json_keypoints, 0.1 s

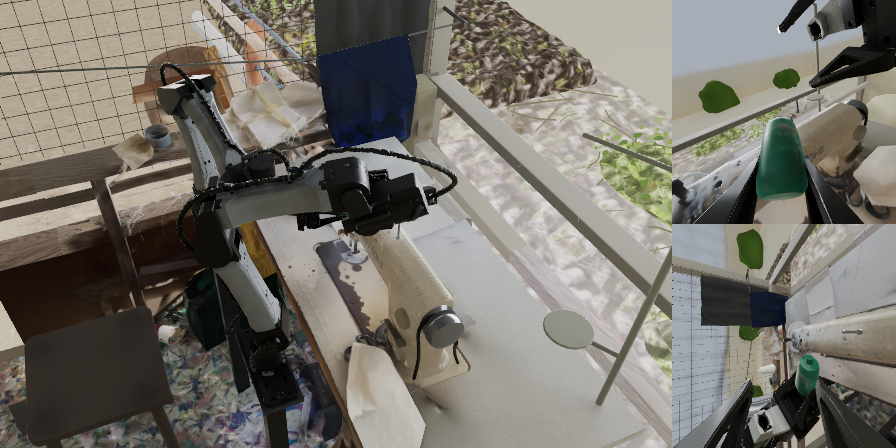R 262 -169 353, 47 77 -42, -3 -46 -89, 65. L 225 -93 268, 86 -51 -1, -50 -84 -20, 41. Camera -159 -1008 1100, 28 69 -66, 93 -37 0
{"right": {"points": [205.1, -261.8, 403.1, 263.4, -149.3, 390.5, 260.5, -188.4, 315.0]}, "left": {"points": [121.4, -31.9, 269.3, 209.1, -119.0, 262.0, 240.0, -67.3, 274.5]}}

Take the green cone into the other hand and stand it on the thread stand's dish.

{"right": {"points": [205.1, -261.6, 403.4, 263.4, -149.0, 390.8, 260.5, -188.4, 315.1]}, "left": {"points": [147.9, -16.7, 282.6, 225.6, -112.4, 282.0, 258.5, -69.4, 296.7]}}
